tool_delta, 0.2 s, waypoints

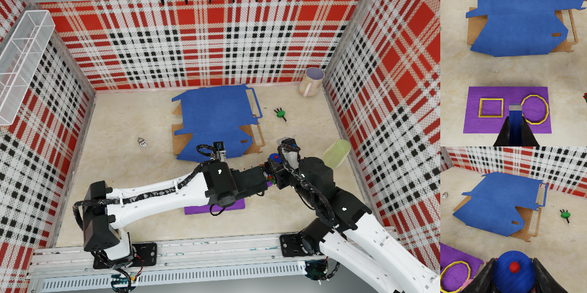R 173 650 346, -37 44 82, 90 -4 43, 41. L -5 671 297, -8 79 60, 99 2 11, 12. Camera 874, 0 86 52, 100 0 0

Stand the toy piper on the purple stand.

R530502498499516505485 L503500507501507496488
